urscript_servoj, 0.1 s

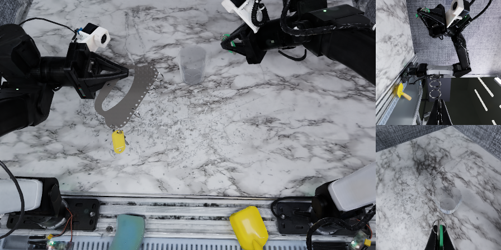R joints 18 87 65 -25 -39 -27, 344 -85 201, 32 75 -57, 89 -45 -10, 5. L joints -1 72 26 48 89 -92, 222 130 248, -1 -100 1, -3 1 100, 2. Camera -136 -7 707, 47 1 -88, 2 -100 -1
servoj([0.3062, 1.5215, 1.1361, -0.4364, -0.6845, -0.4643]) # right
rq_move(243) # right
servoj([-0.0260, 1.2542, 0.4600, 0.8440, 1.5494, -1.6007]) # left
rq_move(250) # left

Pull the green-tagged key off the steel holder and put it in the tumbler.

servoj([0.4102, 1.6711, 1.3127, -0.6254, -0.4237, -0.3212]) # right
rq_move(255) # right
rq_move(255) # left
